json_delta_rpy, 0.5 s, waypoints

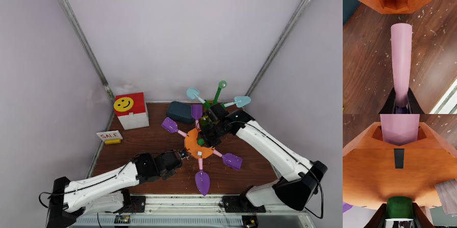R 251 -88 213, 7 39 -92, -82 -50 -27, 32. L 161 80 153, 43 -23 -87, -82 -50 -27, 18. Camera -49 63 800, 64 1 -77, 0 -100 -1

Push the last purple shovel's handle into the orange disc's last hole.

{"right": {"position": {"x": 0.0, "y": 0.0, "z": -0.1}, "rotation": {"roll": 0.0, "pitch": 0.1, "yaw": 0.0}, "grip": 0.00}, "left": {"position": {"x": 5.9, "y": -5.8, "z": 7.6}, "rotation": {"roll": -2.0, "pitch": -1.5, "yaw": 0.5}, "grip": 0.00}}
